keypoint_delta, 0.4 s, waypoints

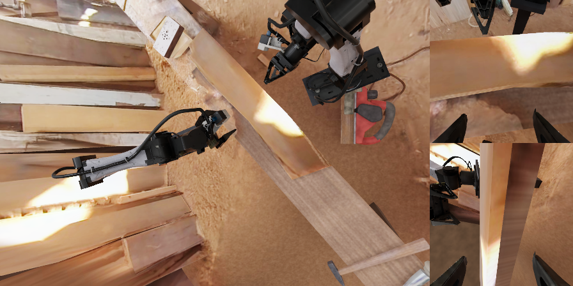R -140 881 119, -70 31 -64, 16 94 29, 72. L -274 810 -28, 54 76 37, 60 -4 -80, 72. Camera 898, -36 93 -11, 93 36 0

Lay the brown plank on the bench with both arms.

R506512488495477505503490482 L499518491481513523472504504
